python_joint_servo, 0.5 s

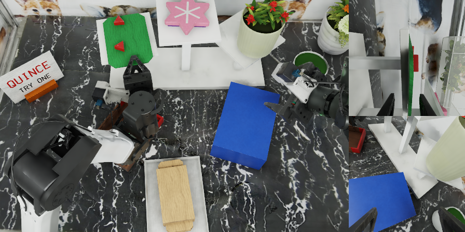R joints -5 80 58 -23 -36 -54, 376 -228 188, 60 55 -58, 79 -53 31, 87. L joints -37 118 53 65 -48 -91, 467 121 153, 98 21 0, 0 1 100, 33. Camera -17 6 836, 44 1 -90, 2 -100 -1
right.servo_j([-0.079, 1.391, 1.010, -0.409, -0.636, -0.934])
right.gripper.move(0.087)
left.servo_j([-0.643, 2.059, 0.926, 1.128, -0.840, -1.588])
left.gripper.move(0.033)

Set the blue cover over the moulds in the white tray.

right.servo_j([-0.178, 1.481, 1.057, -0.673, -0.664, -1.203])
right.gripper.move(0.088)
left.servo_j([-0.713, 2.010, 0.834, 1.165, -0.888, -1.581])
left.gripper.move(0.035)
